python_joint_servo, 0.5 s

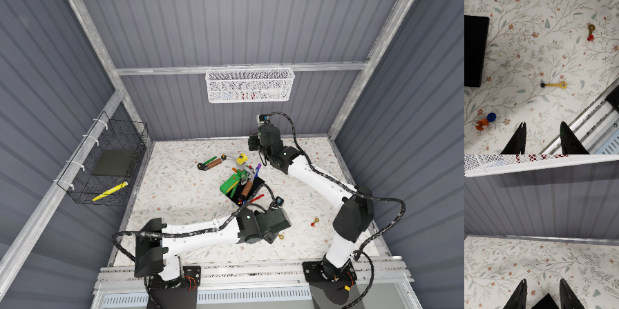R joints 36 104 95 -15 20 18, 479 -35 303, 90 22 -38, 17 -97 -14, 33. L joints -77 91 76 -47 -17 -32, 138 -61 170, 40 -37 -84, -65 -76 3, 35. Camera -118 74 898, 64 -1 -77, -3 -100 -1
right.servo_j([0.621, 1.822, 1.667, -0.268, 0.355, 0.306])
right.gripper.move(0.033)
left.servo_j([-1.336, 1.588, 1.325, -0.815, -0.298, -0.558])
left.gripper.move(0.035)

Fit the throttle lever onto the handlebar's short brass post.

right.gripper.move(0.034)
left.servo_j([-1.334, 1.725, 1.182, -0.548, -0.309, -0.558])
left.gripper.move(0.036)
